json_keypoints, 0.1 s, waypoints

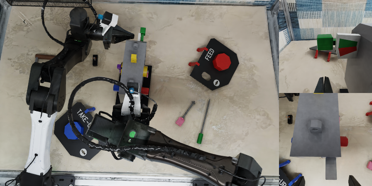R 237 9 210, 68 -5 -73, -6 -100 1, 61. L 518 30 144, -10 -99 0, -99 10 0, 0. Camera 33 -11 1002, 30 0 -95, 3 -100 1
{"right": {"points": [154.5, 14.6, 297.8, 239.1, 49.1, 210.2, 234.1, -31.3, 210.7]}, "left": {"points": [530.7, 149.4, 143.0, 508.5, 31.1, 143.6, 528.4, 29.0, 143.6]}}

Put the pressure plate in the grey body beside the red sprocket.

{"right": {"points": [145.6, 12.4, 310.1, 232.0, 45.8, 223.4, 224.9, -36.2, 223.8]}, "left": {"points": [530.6, 148.8, 143.3, 508.4, 30.5, 143.7, 528.3, 28.4, 143.8]}}
